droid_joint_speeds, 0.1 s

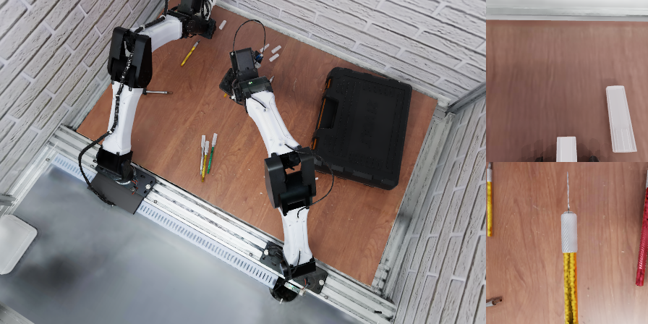R joints 44 131 113 -36 -9 48, 404 125 113, 31 52 -80, 6 -85 -53, 6. L joints 5 147 115 -16 4 3, 643 351 14, 67 -1 -74, 1 -100 2, 26. Camera 11 -130 908, 23 12 -97, 47 -88 0

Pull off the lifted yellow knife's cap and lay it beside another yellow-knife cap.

[0.00, 0.00, 0.00, 0.00, 0.00, 0.00, 1.00, 0.00, -0.01, 0.01, -0.01, -0.01, 0.00, 0.72]
